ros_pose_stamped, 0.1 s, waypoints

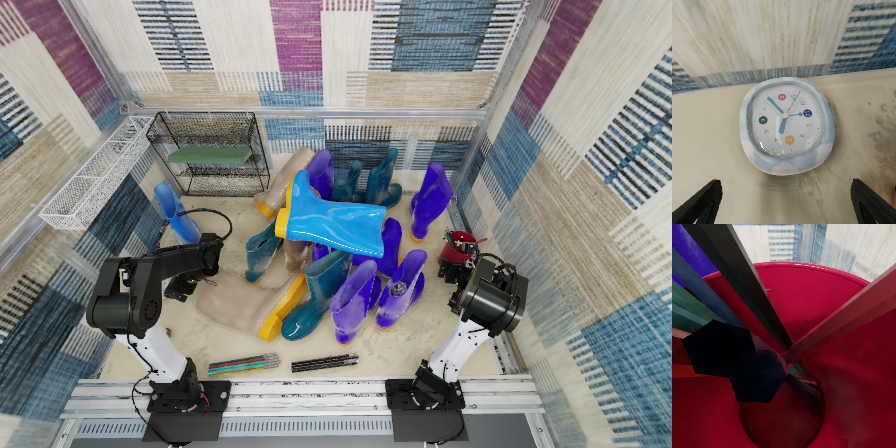R 385 -488 51, 92 -13 -37, -14 -99 1, 89. L 307 434 59, 8 80 -59, 99 -11 -1, 92. Camera -133 -68 868, 64 -1 -77, -1 -100 1
right_pose: {position: {x: 0.3848, y: -0.4879, z: 0.0514}, orientation: {x: 0.825, y: -0.054, z: 0.561, w: 0.043}}
right_gripper: {position: 0.0887}
left_pose: {position: {x: 0.3068, y: 0.4342, z: 0.0593}, orientation: {x: -0.666, y: -0.595, z: -0.331, w: 0.305}}
left_gripper: {position: 0.0918}

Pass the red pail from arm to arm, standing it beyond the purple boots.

right_pose: {position: {x: 0.3828, y: -0.4859, z: 0.0474}, orientation: {x: 0.828, y: -0.055, z: 0.557, w: 0.040}}
right_gripper: {position: 0.0926}
left_pose: {position: {x: 0.3069, y: 0.4392, z: 0.0493}, orientation: {x: -0.668, y: -0.593, z: -0.332, w: 0.303}}
left_gripper: {position: 0.0926}
